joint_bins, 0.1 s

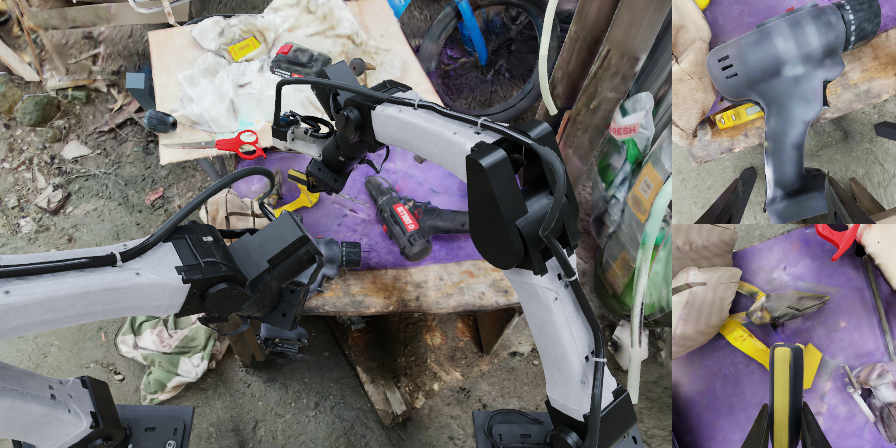R joints 35 135 114 -45 -15 -31, 424 45 63, 16 44 -88, 94 -35 0, 19. L joints -57 80 48 -39 -13 -35, 189 89 85, 37 -14 -92, -33 -94 1, 57. Camera -117 -1 730, 56 1 -83, 2 -100 0

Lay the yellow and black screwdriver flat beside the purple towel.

128 128 129 129 128 128 0 129 129 128 128 129 129 161
